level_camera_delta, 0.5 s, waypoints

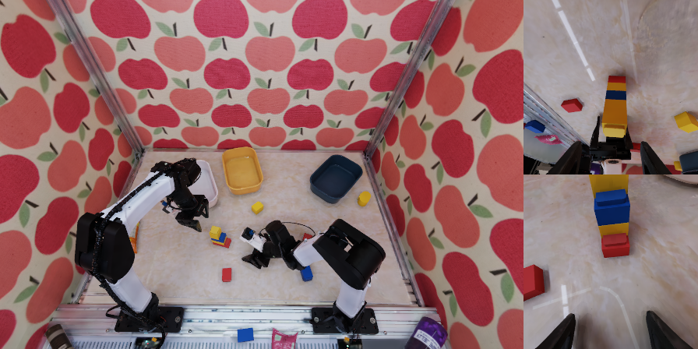R -46 878 339, -77 61 19, 31 10 94, 66. L -203 754 392, 29 95 -14, 26 6 96, 55. Camera 894, 0 78 63, 100 -1 0

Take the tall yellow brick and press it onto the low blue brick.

R485458511513495514501 L497489502504501498501
